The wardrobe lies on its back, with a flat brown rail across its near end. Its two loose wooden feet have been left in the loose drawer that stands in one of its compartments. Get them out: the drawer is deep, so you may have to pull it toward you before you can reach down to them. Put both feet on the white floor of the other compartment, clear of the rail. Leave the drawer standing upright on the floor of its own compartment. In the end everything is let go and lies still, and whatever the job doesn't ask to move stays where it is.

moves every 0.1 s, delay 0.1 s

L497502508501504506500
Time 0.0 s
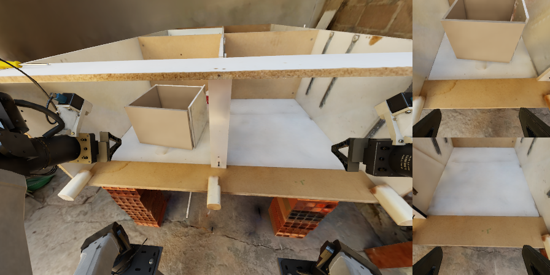C539 R589565314506554584600499494092 L429565329507554584600502491092

L494505515503508513500
L492512528504514521500
L492519536504518526500
L494526546504521530500
L495531552505523533500
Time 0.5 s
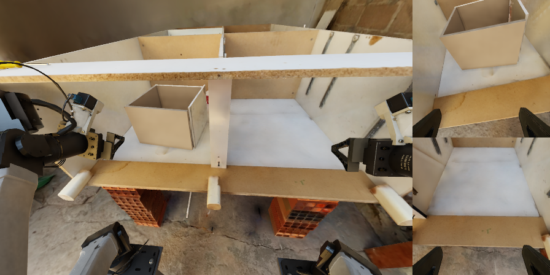C539 R589565314506554584600499494092 L427568341509547588593528475092

L497533556505524535500
L498535557505523536500
L500531556505522536500
L501529555504521536500
L503520557504521538500
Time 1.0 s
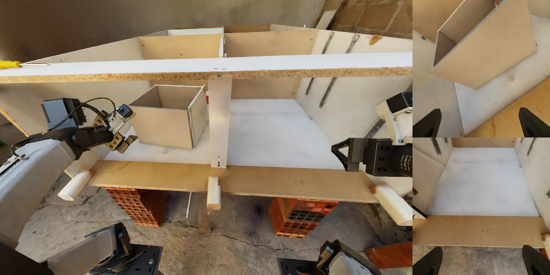C539 R589565314506554584600499494092 L426582367517546587562564454092

L503514562505522540500
L503500569507522540500
L503492572510522540500
L504491567510519535500
L504494561508517530500
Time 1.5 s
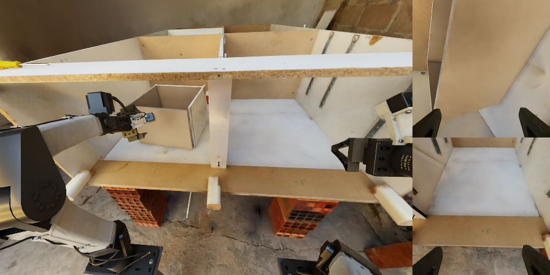C539 R589565314506554584600499494092 L428590391520552583519581444092

L504495549507512522500
L504494540506509516500
L502493524505505510500
L501489515504503506500
L500490508503502504500
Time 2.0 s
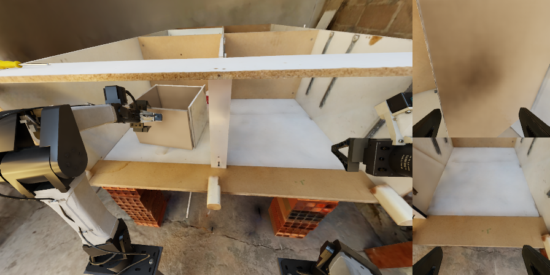C539 R589565314506554584600499494092 L430592406520554582493584447092

L501489508504501502500
L501491507503501502500
L501492506
L501492506
L500495504
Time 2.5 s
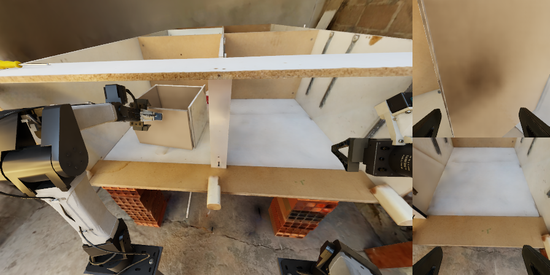C539 R589565314506554584600499494092 L430590408519552583490585449092

L500498502
hold
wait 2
L500507507493499502500
L500514513486499504500
L500519514481499506500
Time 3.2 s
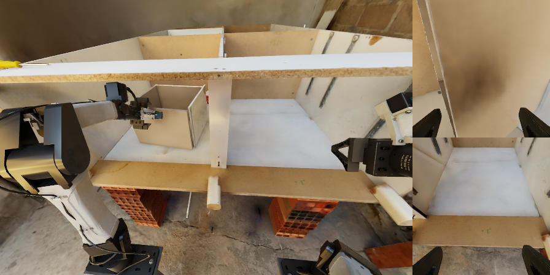C539 R589565314506554584600499494092 L431592410519559579489581442092

L498520511480499508500
L498517506480500508500
L498515503480500507500
L498512500485500505500
L498510499490501504500
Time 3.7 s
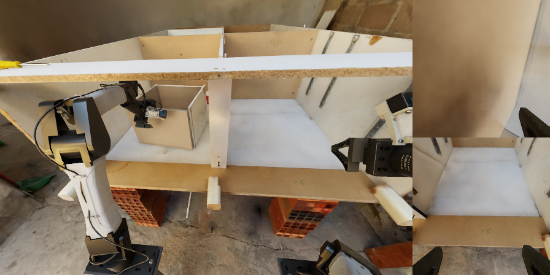C539 R589565314506554584600499494092 L431600412514582556483558420092

L496509492494500502500
L495509487497500501500
L495509473498498500500
L494508458497496500500
L494503441496494500500
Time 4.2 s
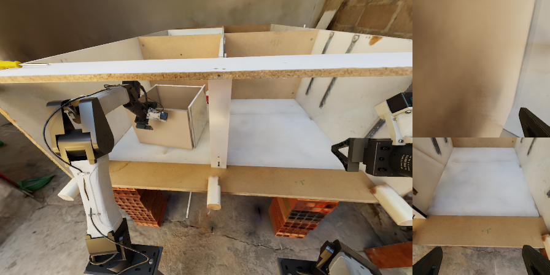C539 R589565314506554584600499494092 L431602411512582556482558420093

L493504430493493500500
L492505429494493499500
L491506431495493499500
L491506435495492499500
L490508438494492499500
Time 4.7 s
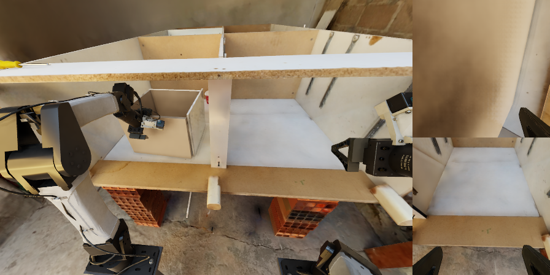C539 R589565314506554584600499494092 L430601391509582557485558420093

L490508445494492499500
L491509450495493499500
L491510458495493499500
L492510463495494499500
L493511470494495499500
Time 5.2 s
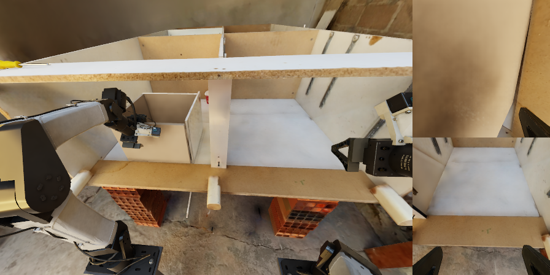C539 R589565314506554584600499494092 L429600377506581558489558419093

L493511474494496499500
L495504487499496498500
L496497498503496497500
L497493499507497497500
L499489502511497496500
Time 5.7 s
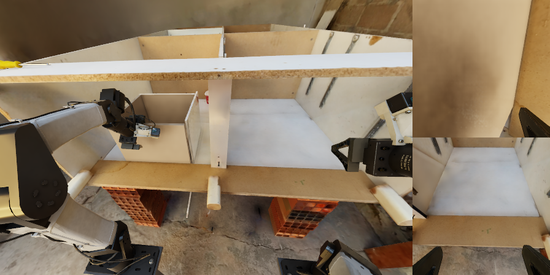C539 R589565314506554584600499494092 L428598378505579561491561421093

L500487495514498495500
L501485489516499494500
L500488484515499494500
L500492483513499495500
L501501485506499495500
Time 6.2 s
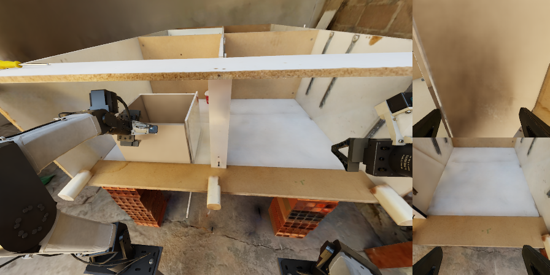C539 R589565314506554584600499494092 L427590378505561579492579439093

L501506488501499495500
L501507491499499496500
L501506492499499496500
L501506492499499496500
L501506492499499496500
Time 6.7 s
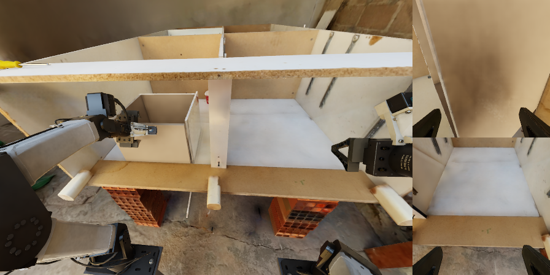C539 R589565314506554584600499494092 L428590377506560580493580440093

L500504493499500497500
L500501496
L501500497
L501502498
L500502499
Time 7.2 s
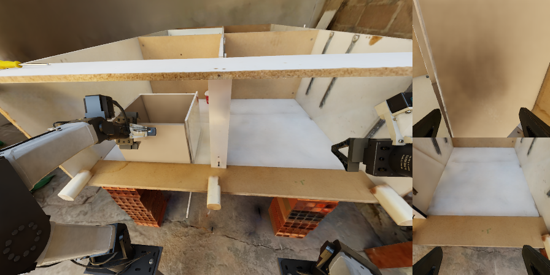C539 R589565314506554584600499494092 L428591376507560580495580440093

L500502499
hold
hold
hold
L501493499504498497500
L503485498508496493500
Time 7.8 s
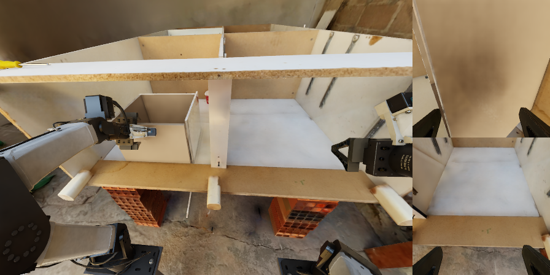C539 R589565314506554584600499494092 L428592375507560580496580440093

L503472496514495490500
L503463495518494487500
L503462493519493486500
L503465492519492484500
L503468493518492483500
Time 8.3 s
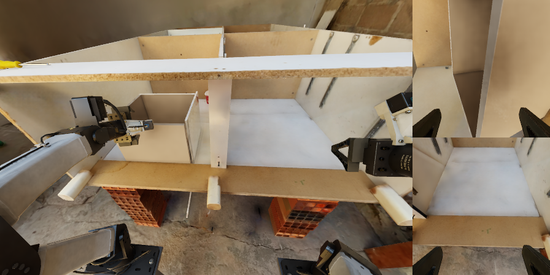C539 R589565314506554584600499494092 L429577373507536593511592463093

L502469494518492481500
L502471498517491480488
L500473501516490479488
L499477508515490478494
L497479512515489477500
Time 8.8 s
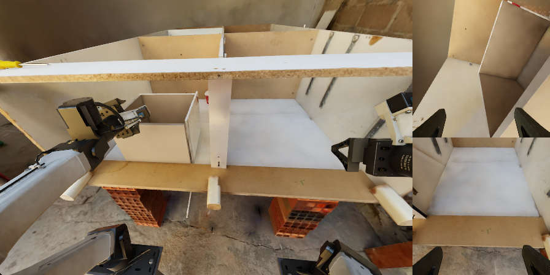C539 R589565314506554584600499494092 L430563372505507600534593491082

L497485519513489476500
L497492524511489474500
L496497530508488473500
L496499533507488472500
L498499537505487473500
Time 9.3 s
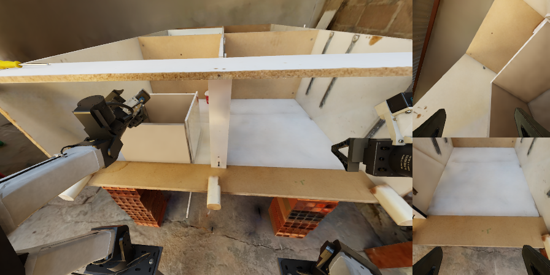C539 R589565314506554584600499494092 L433559382495491599560579510082

L499492540505487473500
L501493541503486474500
L501499541500486474500
L503510539495487476500
L505517537491487477500
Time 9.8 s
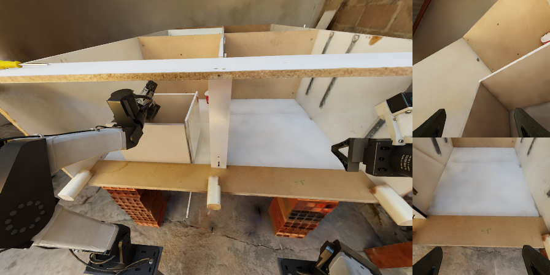C539 R589565314506554584600499494092 L436564399481500598579559515082

L507520532489488479500
L508519528489488480500
L508518523489489482500
L509516520489490483500
L509515516489491485500
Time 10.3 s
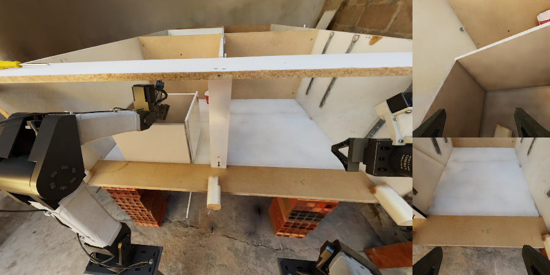C539 R589565314506554584600499494092 L439578407474529592588546510082

L510513515490491485500
L511514512489491486500
L512515511488491486500
L513517509487492486500
L515518509487492486500
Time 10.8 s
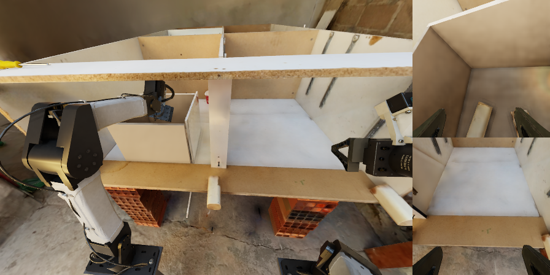C539 R589565314506554584600499494092 L442590408473560575594533508082

L517520507487493485500
L518522506486493485500
L519525503485493485500
L520527503484493485500
L520530502483493485500
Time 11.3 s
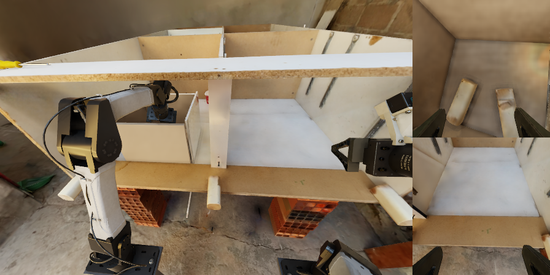C539 R589565314506554584600499494092 L446602404478583551598519510082

L520532501483492485500
L520535500482492485500
L518537499481492486500
L514537501483492488500
L511537502486492490500
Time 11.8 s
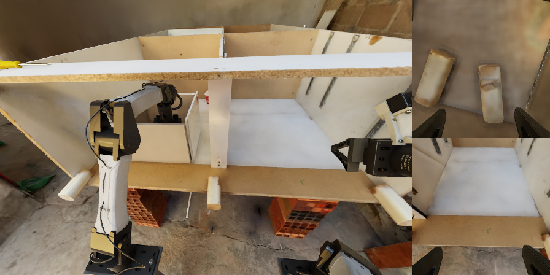C539 R589565314506554584600499494092 L452616399490597520598507516082

L507532504490494493500
L504527504492496495500
L502517506496498498500
L501509507
L501504507
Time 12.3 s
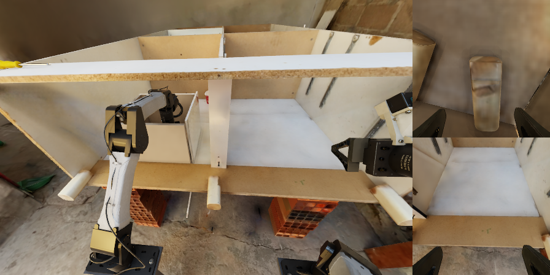C539 R589565314506554584600499494092 L453625398495600508598503521082

L500503507
L500504507
L500504507
L500505505
L500504502
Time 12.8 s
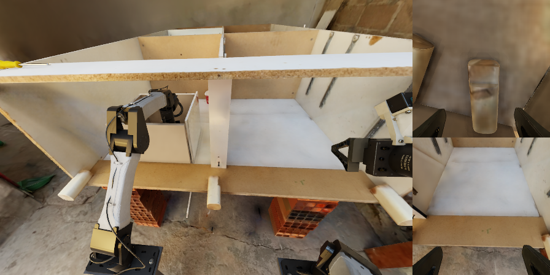C539 R589565314506554584600499494092 L454626399496600508598502522082

L500502501
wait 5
L502510500498499498500
L504520500495497496500
L503530501494497496500
L502534500495498497500
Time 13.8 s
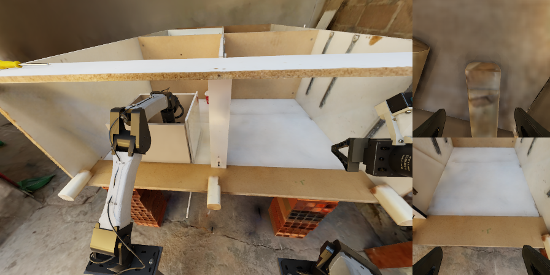C539 R589565314506554584600499494092 L454631400496600505597503523082

L501528499497499497500
L499522496497499498500
L498517492496499498489
L498513492496499498489
L498511493496499498494
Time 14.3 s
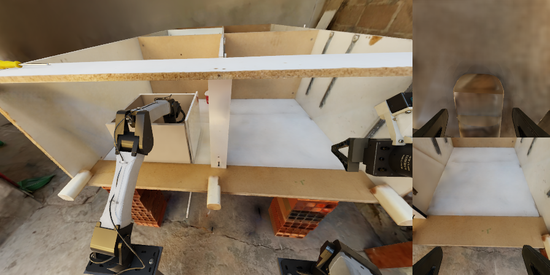C539 R589565314506554584600499494092 L455637401497600505597502523071

L498509493496499498500
L499509493497499498500
L499508494497499498500
L499506494497499499460
L500502497499499499460
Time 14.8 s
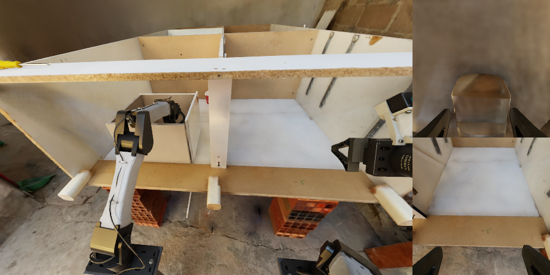C539 R589565314506554584600499494092 L454639400498600503597501524050

L500502497499500500460
L500502497499500500460
L500502497499500500460
L500502497499500500460
L500502497
